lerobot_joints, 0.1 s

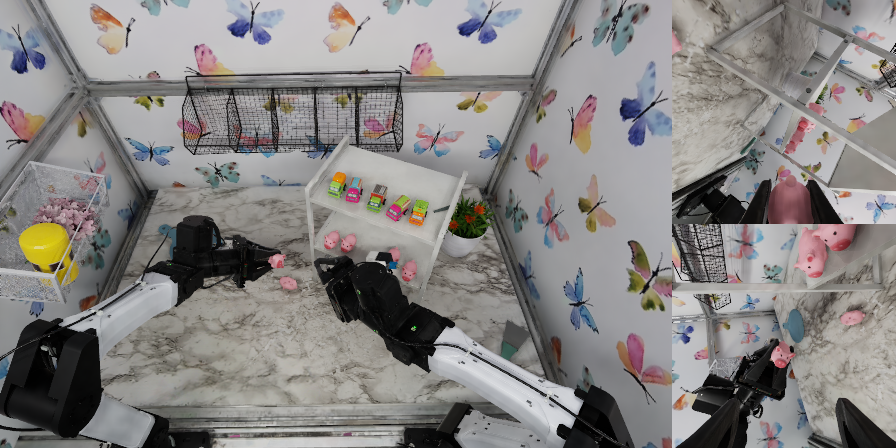R joints 48 63 47 -7 7 90, 268 -44 250, 71 58 -40, -28 -29 -92, 69. L joints -17 88 54 0 45 -92, 352 76 196, 36 -85 -40, 55 -15 82, 23. Camera -122 -61 893, 63 -1 -77, -1 -100 0
{"right_j1.pos": 47.8, "right_j2.pos": 63.5, "right_j3.pos": 47.0, "right_j4.pos": -6.9, "right_j5.pos": 6.8, "right_j6.pos": 89.8, "right_grip.pos": 78, "left_j1.pos": -17.3, "left_j2.pos": 87.8, "left_j3.pos": 54.5, "left_j4.pos": 0.0, "left_j5.pos": 45.1, "left_j6.pos": -91.7, "left_grip.pos": 26}

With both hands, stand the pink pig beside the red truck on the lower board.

{"right_j1.pos": 46.6, "right_j2.pos": 67.1, "right_j3.pos": 49.1, "right_j4.pos": -0.6, "right_j5.pos": 1.6, "right_j6.pos": 96.8, "right_grip.pos": 79, "left_j1.pos": -18.9, "left_j2.pos": 85.4, "left_j3.pos": 52.1, "left_j4.pos": 16.4, "left_j5.pos": 46.5, "left_j6.pos": -98.6, "left_grip.pos": 22}
